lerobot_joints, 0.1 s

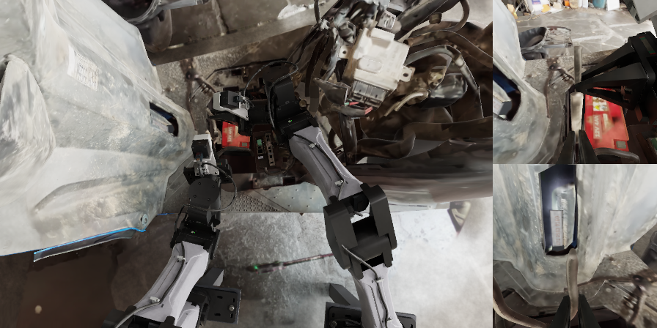R joints 29 146 112 1 -61 -34, 458 216 98, -7 97 -25, 99 9 6, 9. L joints -7 85 21 42 -15 -7, 379 214 103, 92 15 -37, 17 -99 0, 5. Camera 236 71 785, 16 8 -98, 12 -99 -6
{"right_j1.pos": 29.3, "right_j2.pos": 146.3, "right_j3.pos": 112.3, "right_j4.pos": 1.3, "right_j5.pos": -61.3, "right_j6.pos": -34.0, "right_grip.pos": 10, "left_j1.pos": -6.7, "left_j2.pos": 84.8, "left_j3.pos": 21.0, "left_j4.pos": 41.8, "left_j5.pos": -14.7, "left_j6.pos": -7.0, "left_grip.pos": 6}

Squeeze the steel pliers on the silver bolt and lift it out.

{"right_j1.pos": 29.4, "right_j2.pos": 146.0, "right_j3.pos": 112.3, "right_j4.pos": 1.3, "right_j5.pos": -61.2, "right_j6.pos": -34.0, "right_grip.pos": 0, "left_j1.pos": -6.8, "left_j2.pos": 84.9, "left_j3.pos": 20.9, "left_j4.pos": 40.2, "left_j5.pos": -15.3, "left_j6.pos": -7.1, "left_grip.pos": 6}
